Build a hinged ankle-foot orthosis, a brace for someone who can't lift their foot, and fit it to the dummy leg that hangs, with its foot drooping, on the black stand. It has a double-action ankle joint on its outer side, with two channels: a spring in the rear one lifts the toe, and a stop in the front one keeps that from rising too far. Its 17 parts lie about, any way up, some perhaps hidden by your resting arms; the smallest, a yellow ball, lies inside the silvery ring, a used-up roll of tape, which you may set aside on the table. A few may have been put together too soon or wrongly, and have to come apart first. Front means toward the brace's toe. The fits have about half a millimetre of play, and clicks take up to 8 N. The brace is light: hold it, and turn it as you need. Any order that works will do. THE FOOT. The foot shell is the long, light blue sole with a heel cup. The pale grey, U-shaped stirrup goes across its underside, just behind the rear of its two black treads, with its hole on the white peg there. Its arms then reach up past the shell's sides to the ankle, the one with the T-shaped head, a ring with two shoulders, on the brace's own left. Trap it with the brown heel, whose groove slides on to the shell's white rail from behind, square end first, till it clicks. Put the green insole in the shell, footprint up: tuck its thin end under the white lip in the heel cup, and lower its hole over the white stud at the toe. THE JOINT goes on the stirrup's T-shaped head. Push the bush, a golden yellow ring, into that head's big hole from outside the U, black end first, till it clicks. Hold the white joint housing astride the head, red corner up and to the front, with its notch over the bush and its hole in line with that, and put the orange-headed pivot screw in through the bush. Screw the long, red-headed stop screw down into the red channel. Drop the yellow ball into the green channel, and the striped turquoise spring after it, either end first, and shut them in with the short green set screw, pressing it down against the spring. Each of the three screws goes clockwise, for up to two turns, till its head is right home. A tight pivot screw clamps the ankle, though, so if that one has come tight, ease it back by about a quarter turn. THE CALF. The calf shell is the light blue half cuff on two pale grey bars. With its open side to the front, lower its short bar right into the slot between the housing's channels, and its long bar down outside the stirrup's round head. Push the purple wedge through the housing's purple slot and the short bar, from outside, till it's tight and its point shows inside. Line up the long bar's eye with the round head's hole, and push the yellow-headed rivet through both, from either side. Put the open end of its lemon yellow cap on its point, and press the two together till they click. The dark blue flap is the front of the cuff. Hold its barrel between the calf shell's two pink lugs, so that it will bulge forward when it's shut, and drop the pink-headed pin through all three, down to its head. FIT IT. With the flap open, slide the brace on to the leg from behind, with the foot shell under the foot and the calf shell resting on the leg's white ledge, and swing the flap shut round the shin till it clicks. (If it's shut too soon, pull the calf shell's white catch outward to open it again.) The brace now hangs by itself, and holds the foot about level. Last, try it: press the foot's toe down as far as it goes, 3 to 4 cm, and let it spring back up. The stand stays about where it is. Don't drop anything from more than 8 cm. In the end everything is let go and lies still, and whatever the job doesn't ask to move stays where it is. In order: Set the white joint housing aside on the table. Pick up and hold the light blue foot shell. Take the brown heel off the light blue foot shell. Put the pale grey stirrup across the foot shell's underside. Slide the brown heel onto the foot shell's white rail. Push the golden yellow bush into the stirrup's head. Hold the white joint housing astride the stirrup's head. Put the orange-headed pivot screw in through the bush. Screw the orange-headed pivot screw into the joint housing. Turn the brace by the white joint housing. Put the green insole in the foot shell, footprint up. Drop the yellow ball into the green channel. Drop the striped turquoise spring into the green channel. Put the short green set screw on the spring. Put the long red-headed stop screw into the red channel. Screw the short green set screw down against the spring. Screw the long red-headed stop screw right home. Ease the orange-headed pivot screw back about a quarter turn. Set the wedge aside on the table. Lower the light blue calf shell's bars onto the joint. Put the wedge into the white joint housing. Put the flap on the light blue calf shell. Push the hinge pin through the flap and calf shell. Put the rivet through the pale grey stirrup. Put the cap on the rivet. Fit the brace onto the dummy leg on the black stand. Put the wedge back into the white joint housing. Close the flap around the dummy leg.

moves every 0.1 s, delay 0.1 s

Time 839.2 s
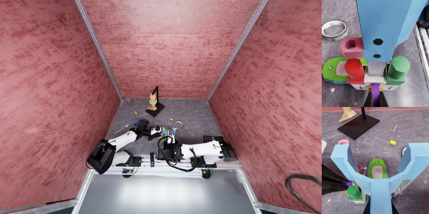C549 R517677324494549587600503504014 L501693331584553503507494400008

R485496498499500510490 L502499499
R485496498499500510490 L503499499
R485496498499500510490 L503499499
R485496498499500510490 L502499500501500497492
R485496498499500510490 L501498500500500495492
R486496498499500510490 L501498500501500494492
R485496498499500510490 L502499500501500493492
R485496498499500510490 L503499499501501496492
